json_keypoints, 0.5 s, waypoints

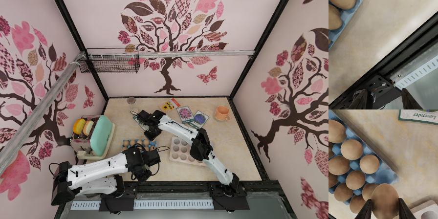R 285 123 114, 11 15 -98, 72 -69 -2, 37. L 54 165 120, -1 1 -100, -70 -71 0, 50. Camera -131 43 888, 64 0 -77, -1 -100 -1
{"right": {"points": [271.5, 105.5, 231.6, 264.4, 142.8, 114.3, 305.4, 103.5, 113.1]}, "left": {"points": [54.7, 164.0, 240.3, 29.0, 140.3, 120.3, 78.3, 190.2, 120.3]}}

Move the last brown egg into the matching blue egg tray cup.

{"right": {"points": [272.9, 109.1, 221.7, 266.6, 143.3, 103.9, 304.5, 106.5, 103.0]}, "left": {"points": [54.2, 163.8, 240.3, 28.7, 139.9, 120.4, 77.3, 189.4, 120.3]}}
